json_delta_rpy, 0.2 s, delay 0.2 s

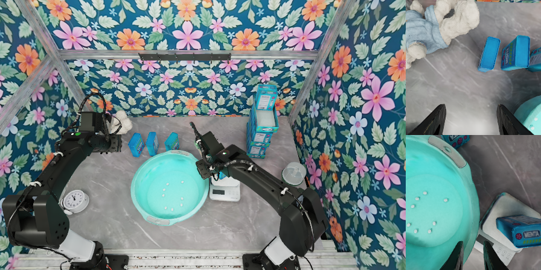R 314 -79 172, 41 22 -89, 47 -88 -1, 25. L 414 306 196, 57 1 -82, 1 -100 0, 61. Camera -112 -61 905, 63 -1 -78, -1 -100 0

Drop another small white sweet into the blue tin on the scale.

{"right": {"position": {"x": -8.5, "y": 12.5, "z": -10.8}, "rotation": {"roll": -0.7, "pitch": 1.3, "yaw": 1.2}, "grip": 0.27}, "left": {"grip": 0.64}}
